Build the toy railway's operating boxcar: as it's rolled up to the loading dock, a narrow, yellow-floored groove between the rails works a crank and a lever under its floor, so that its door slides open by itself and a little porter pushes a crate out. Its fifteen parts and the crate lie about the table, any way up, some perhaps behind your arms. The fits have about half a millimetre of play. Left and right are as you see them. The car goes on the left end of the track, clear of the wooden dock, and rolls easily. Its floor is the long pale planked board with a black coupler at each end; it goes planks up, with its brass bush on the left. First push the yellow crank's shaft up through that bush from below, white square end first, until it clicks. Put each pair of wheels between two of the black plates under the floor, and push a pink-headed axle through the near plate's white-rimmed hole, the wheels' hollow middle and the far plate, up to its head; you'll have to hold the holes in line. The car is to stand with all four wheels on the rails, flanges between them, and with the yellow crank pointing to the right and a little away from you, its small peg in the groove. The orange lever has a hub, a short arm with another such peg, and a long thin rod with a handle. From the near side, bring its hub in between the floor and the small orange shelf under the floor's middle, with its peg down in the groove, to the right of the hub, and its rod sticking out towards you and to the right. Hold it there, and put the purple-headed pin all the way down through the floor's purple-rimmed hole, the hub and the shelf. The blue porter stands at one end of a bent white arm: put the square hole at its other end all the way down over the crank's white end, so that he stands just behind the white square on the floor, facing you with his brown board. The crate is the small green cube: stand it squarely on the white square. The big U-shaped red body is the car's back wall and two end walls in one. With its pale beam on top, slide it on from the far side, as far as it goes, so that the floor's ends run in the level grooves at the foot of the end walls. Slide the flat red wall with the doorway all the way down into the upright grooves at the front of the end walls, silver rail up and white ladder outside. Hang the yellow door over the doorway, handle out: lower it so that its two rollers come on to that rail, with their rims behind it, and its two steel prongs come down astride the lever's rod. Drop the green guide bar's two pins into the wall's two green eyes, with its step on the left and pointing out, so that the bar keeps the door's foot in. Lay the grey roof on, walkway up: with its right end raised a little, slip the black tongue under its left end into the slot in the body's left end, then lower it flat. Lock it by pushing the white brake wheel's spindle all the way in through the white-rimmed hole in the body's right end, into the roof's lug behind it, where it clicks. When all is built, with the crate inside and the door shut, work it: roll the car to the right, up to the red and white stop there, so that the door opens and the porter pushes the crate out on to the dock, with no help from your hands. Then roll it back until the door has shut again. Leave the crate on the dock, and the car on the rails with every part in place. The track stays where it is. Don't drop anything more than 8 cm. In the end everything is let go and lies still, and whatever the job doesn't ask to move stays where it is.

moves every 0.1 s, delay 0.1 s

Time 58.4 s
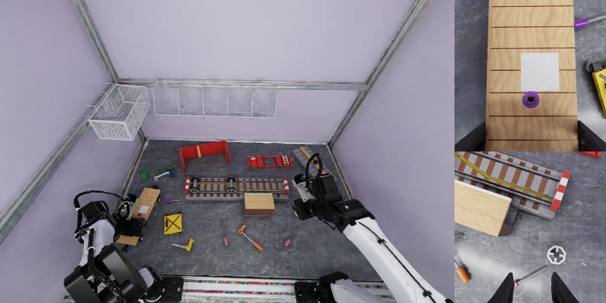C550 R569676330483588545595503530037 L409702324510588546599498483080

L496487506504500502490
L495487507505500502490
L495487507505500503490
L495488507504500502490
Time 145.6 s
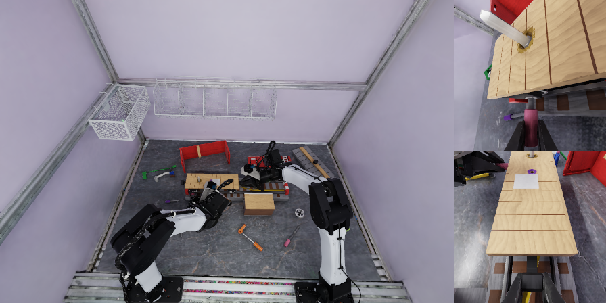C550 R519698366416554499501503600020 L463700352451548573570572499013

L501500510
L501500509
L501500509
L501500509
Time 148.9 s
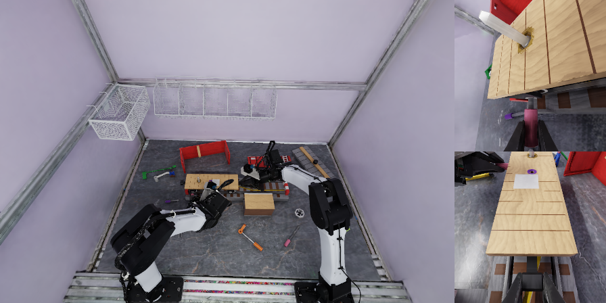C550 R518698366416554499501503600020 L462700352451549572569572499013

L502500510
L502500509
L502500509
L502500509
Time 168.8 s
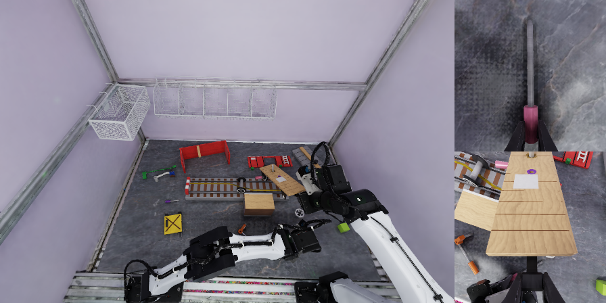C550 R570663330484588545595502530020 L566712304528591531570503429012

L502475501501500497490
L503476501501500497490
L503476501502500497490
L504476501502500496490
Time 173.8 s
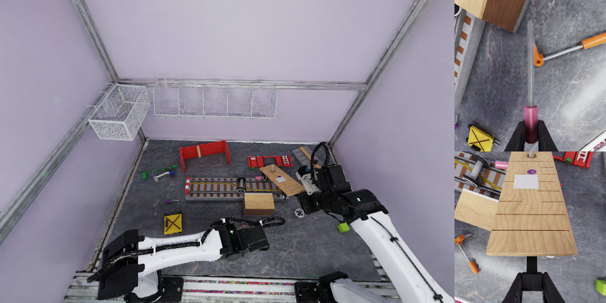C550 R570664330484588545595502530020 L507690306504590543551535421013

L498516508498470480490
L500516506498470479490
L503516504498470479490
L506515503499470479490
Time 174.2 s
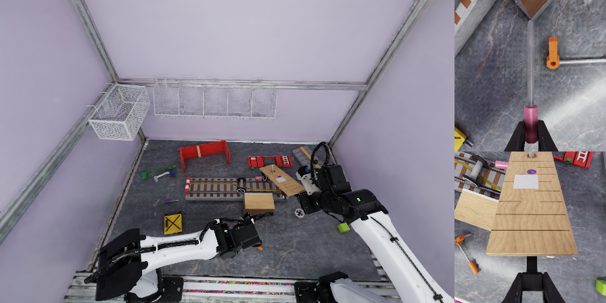C550 R570664330484588545595502530020 L504697308504590543574526438013

L510514501499471479490
L512515500499472479490
L514517498498476481490
L515520497498478483490
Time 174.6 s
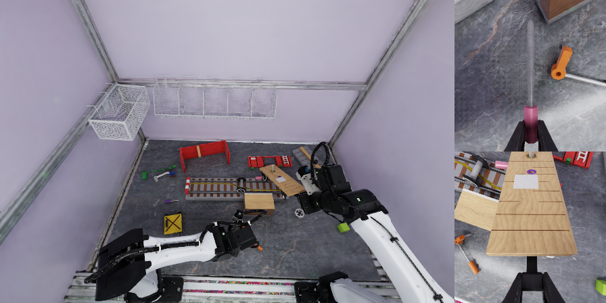C550 R570664330484588545595502530020 L505702309508589544591511460013

L512524496498484488490
L508527495498489492490
L503524496498493496490
L501521496498496498490
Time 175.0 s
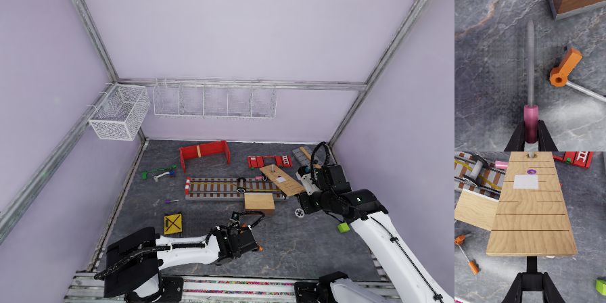C550 R570664330484588545595502530020 L507710308510589544597502474013

L501515497499498498490
L499513496499498499490
L500509496
L500507497
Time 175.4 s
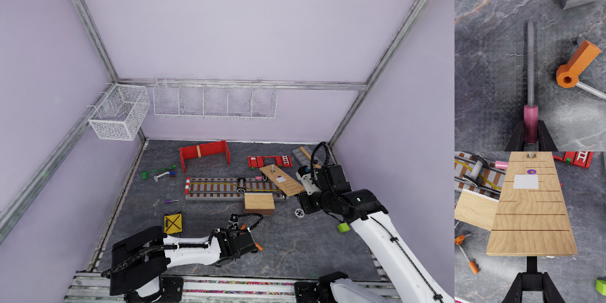C550 R570664330484588545595502530020 L507713308510589544597501475013

L500505497
L499504497
L499504497
L499505497
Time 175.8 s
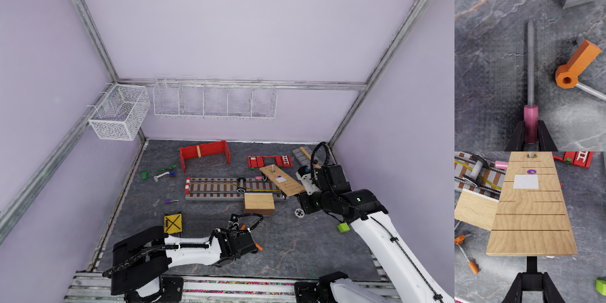C550 R570664330484588545595502530020 L507713308510589544597501476013

L499504497
L499503497
L499502498
L499502498
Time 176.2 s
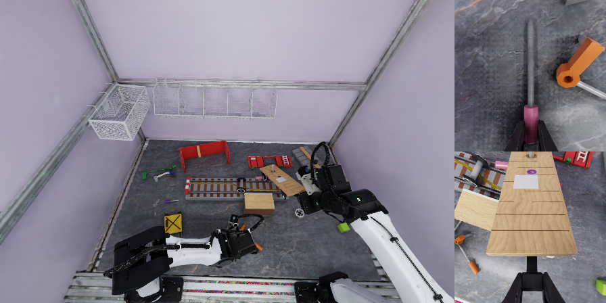C550 R570664330484588545595502530020 L507714307510589544597501477013

L499502498
L499502498
L498502498
L498502499
L499502499
L498502499
L498502499
L498502499
L499502499499501501526
L499502499499501501526
L499501499499501501520
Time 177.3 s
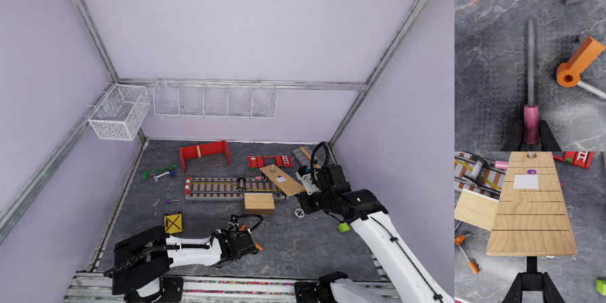C550 R570664330484588545595502530020 L507714307510589544597500477027

hold
hold
L498500500
hold
hold
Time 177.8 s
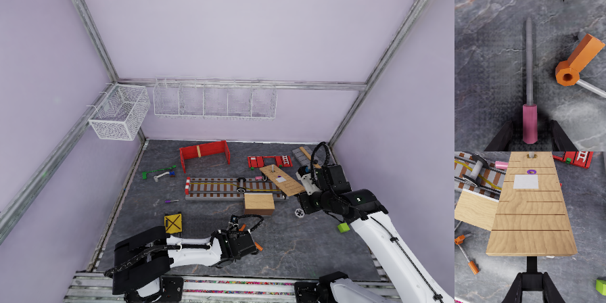C550 R570664330484588545595502530020 L508714307510590543597500476037

hold
hold
L496494496499500502500
L492490492499500503500
L488483489499500504500
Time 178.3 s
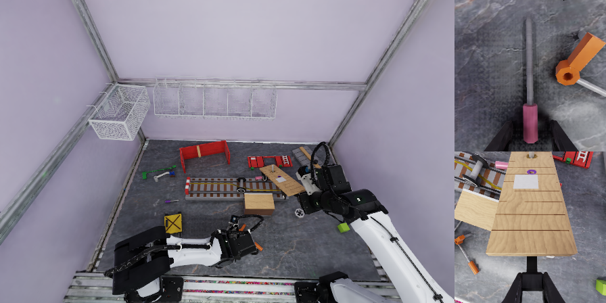C550 R570664330484588545595502530020 L507714307509590543597501476037

L487477487499499505500
L485465486499498504500
L484454486499498503500
L491436493491497497500
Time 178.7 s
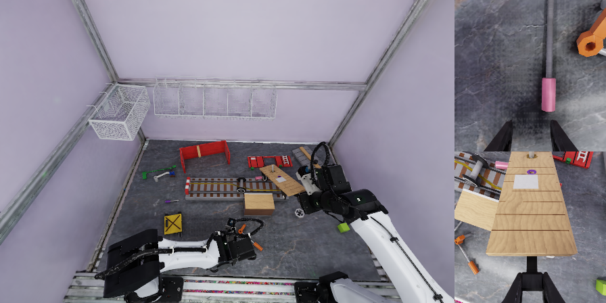C550 R570664330484588545595502530020 L500709301500592539596511474037

L496423500483496492500
L513427529476495485505
L525438552472496480505
L529463567473500479500
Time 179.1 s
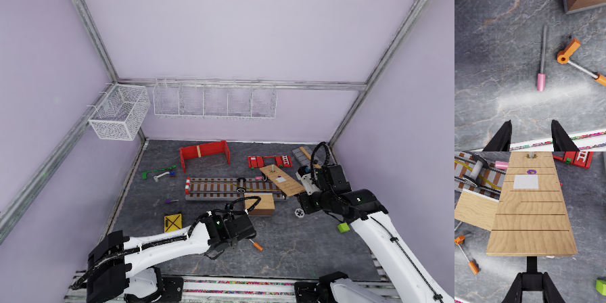C550 R570664330484588545595502530020 L502688307508597524598497481040

L530481571476504478500
L525493570482506477500
L522494574488505475500
L516498577494504475500
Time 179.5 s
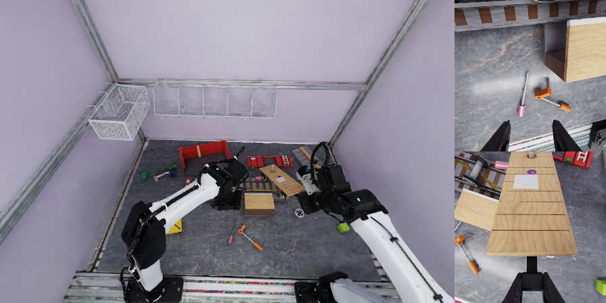C550 R570664330484588545595502530020 L509685333524597500597476491041

L512501579497504477500
L510507570500504481500
L510509561502503485500
L511505541504503489500
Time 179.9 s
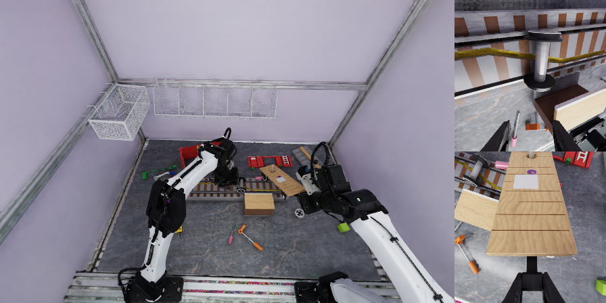C550 R570664330484588545595502530020 L512690358541591493591459495041

L512499529505503492500
L510493518505502494500
L508489513505502495500
L505490510504501496500
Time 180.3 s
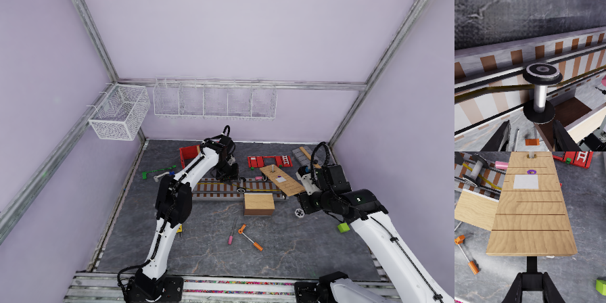C550 R570664330484588545595502530020 L515693365545589492589454493041

L504491509504501496500
L504492509504500497500
L504493509504500497500
L504494509504500497500
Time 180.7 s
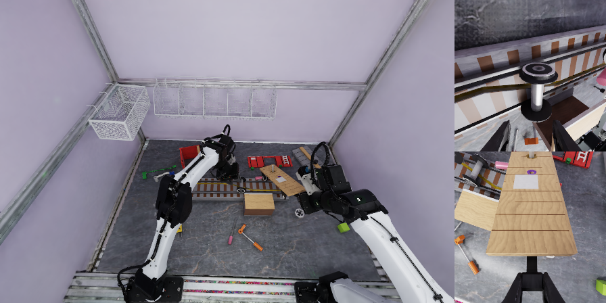C550 R570664330484588545595502530020 L515692365546588492588453493041

L503495508503500497500
L501497506
L500499504
hold
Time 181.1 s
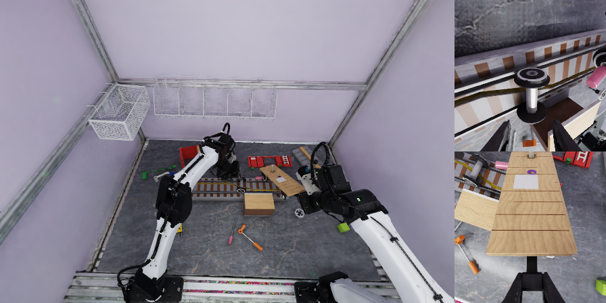C550 R570664330484588545595502530020 L516691367548587494587451492041

hold
hold
hold
hold
L507509502502500500484
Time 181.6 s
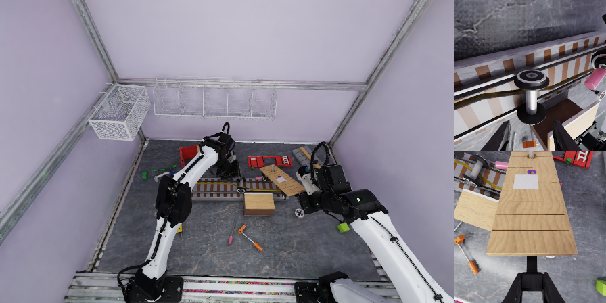C550 R570664330484588545595502530020 L516691367549587494587451491041

L514517504504501498484
L517525502503501499491
L518529498
L517526495499500501500
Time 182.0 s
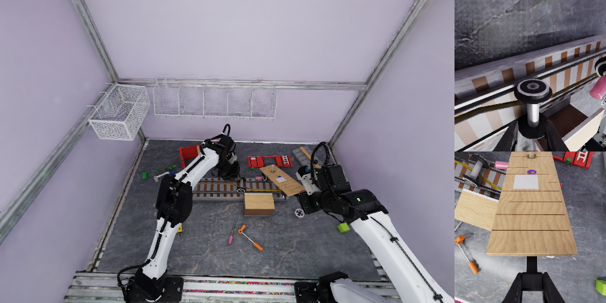C550 R570664330484588545595502530020 L518695369550587497586450489026

L513523493
L507515495498499502500
L502510496498498502500
L501505497
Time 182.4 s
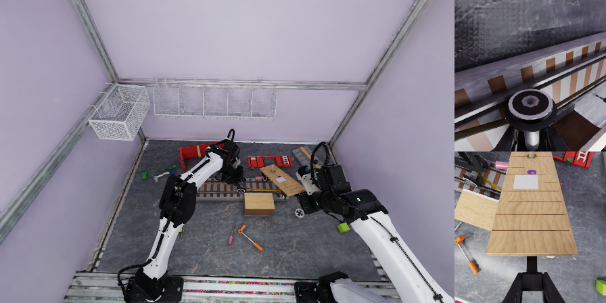C550 R570664330484588545595502530020 L521700367550586495586450488026

L501504498
L501504497
L501504497
L500504497
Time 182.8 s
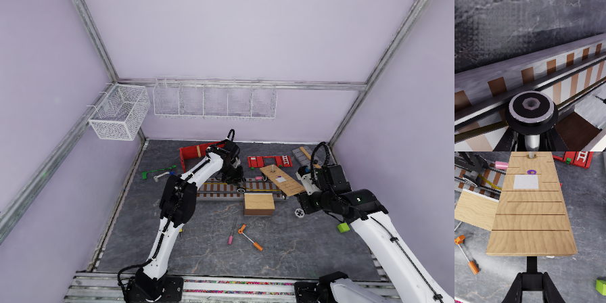C550 R570664330484588545595502530020 L522701367550586496586450489026

L500504497
L499503498
L499501499
hold
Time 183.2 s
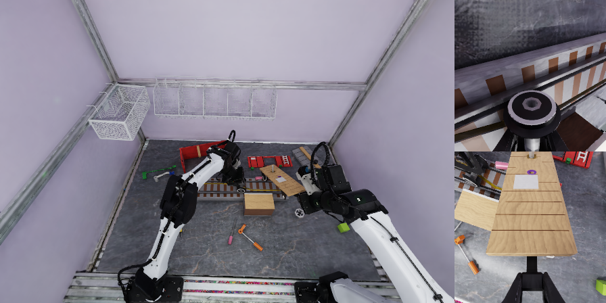C550 R570664330484588545595502530020 L522702366549587495586451490026

hold
hold
hold
L500499500500501500474
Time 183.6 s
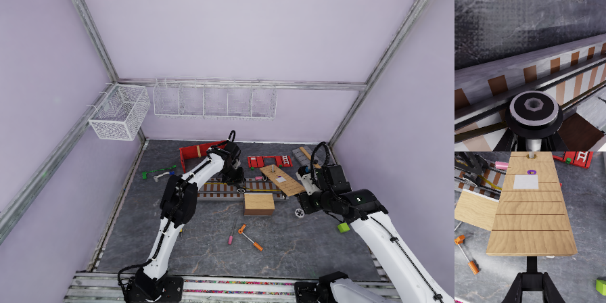C550 R570664330484588545595502530020 L522702366549587495587451491026

L500499500500500500474
L499500499500500500486
L499499500500500500486
L499500500500500500486
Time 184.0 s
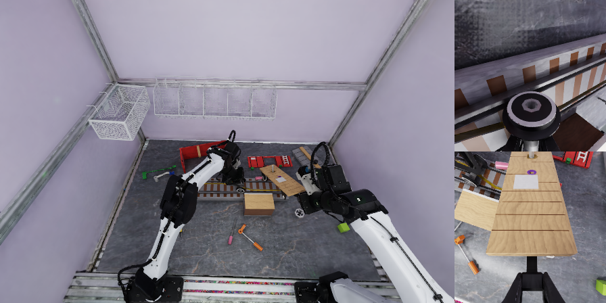C550 R570664330484588545595502530020 L522702366549587495587451491015

L498489496498500501490
L496478493497500502490
L498471496498500501490
L501469501501500499490
L502477503
L501486501
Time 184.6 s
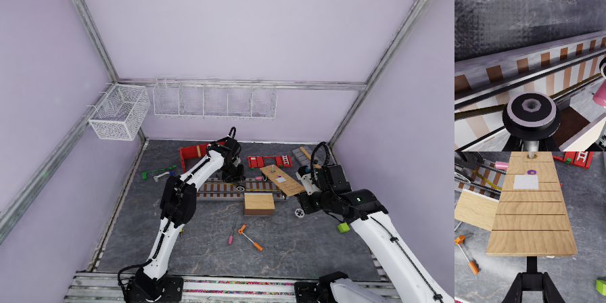C550 R570664330484588545595502530020 L521696366548588495587452491015

L501490500
L502490501
L502489502
L502490502
L502490502
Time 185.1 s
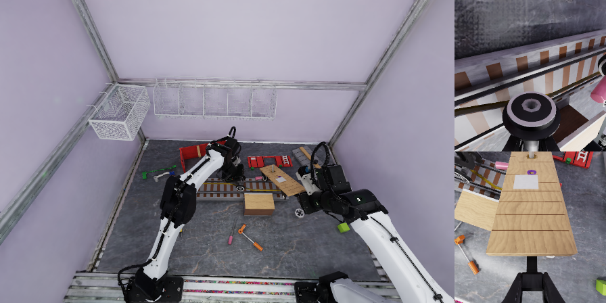C550 R570664330484588545595502530020 L521695366547588494587452491015

L502491502
L502493501
L502494501
L501495501
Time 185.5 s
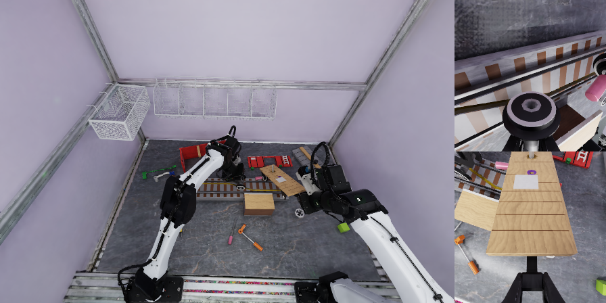C550 R570664330484588545595502530020 L522694366548588495587452491015

L501496500
L501497499
L501497499
L500497499
L500497500
L500498500
L500498500
L500498500
L500498500
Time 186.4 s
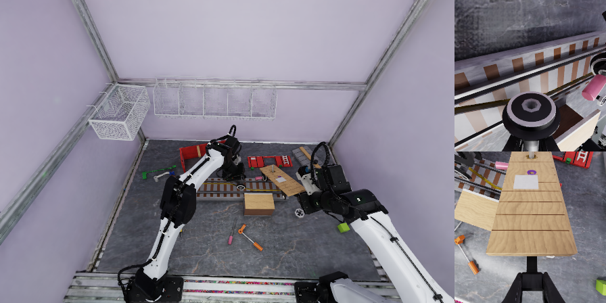C550 R570664330484588545595502530020 L522694366548588495587452491015

hold
hold
hold
hold
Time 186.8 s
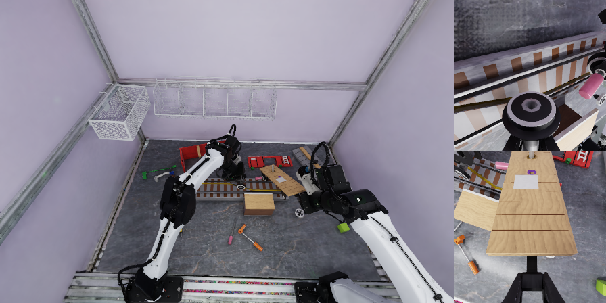C550 R570664330484588545595502530020 L522693366548587496587451490015

L491493497497500502490
L482485494494499504490
L477475515503497506490
L473474536513494507490
L470510522507492515490
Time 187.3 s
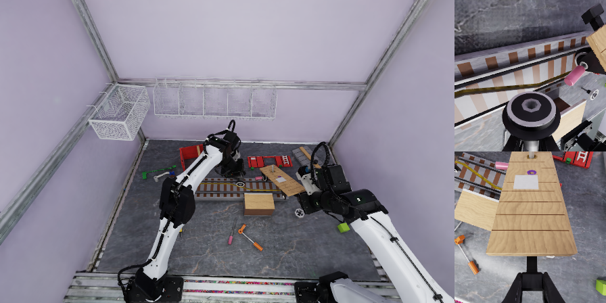C550 R570664330484588545595502530020 L520681370549587502587452490015

L470550496496491523490
L476563483491492523490
L483552486495493519490
L490530496500495512490
